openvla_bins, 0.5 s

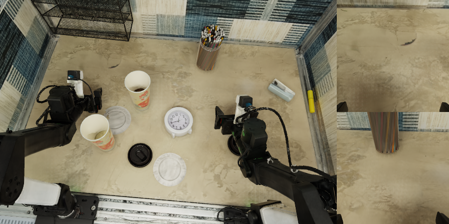R 218 -10 808, -12 -69 72, 99 -6 11, 93. L -299 -82 855, 9 -59 80, 100 9 -5, 93. Camera 834, 1 -43 -90

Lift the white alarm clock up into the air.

84 153 122 97 127 116 255 128 128 128 128 128 128 255
